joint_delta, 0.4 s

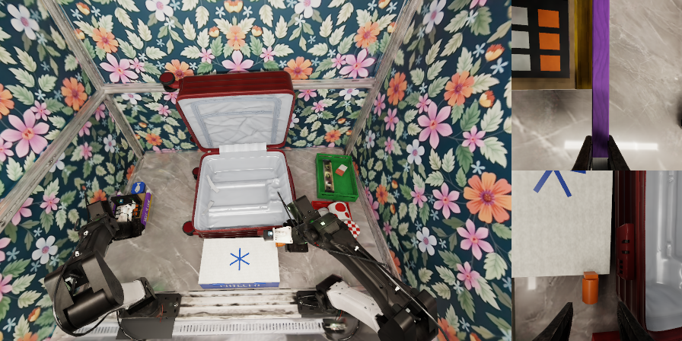R joints 30 56 47 -58 -13 -62, 173 -167 140, 21 38 -90, 97 1 24, 44. L joints 31 72 40 -34 21 18, 261 396 77, 48 -9 -87, 11 -98 17, 14. Camera -135 -72 897, 64 0 -77, -2 -100 -2

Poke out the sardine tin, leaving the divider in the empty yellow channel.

L500505499547507483486
